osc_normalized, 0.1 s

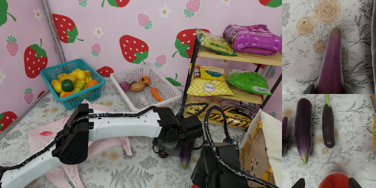R 180 -285 111, 66 -4 -75, -24 -96 -16, 56. L 305 -154 26, 44 1 -90, -25 -96 -13, 36. Camera -106 -143 615, 75 18 -63, 23 -97 0

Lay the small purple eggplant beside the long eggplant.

[0.000, 0.000, 0.000, 0.000, 0.000, 0.000, -0.26, 0.004, -0.009, 0.008, -0.013, -0.009, 0.003, -0.06]
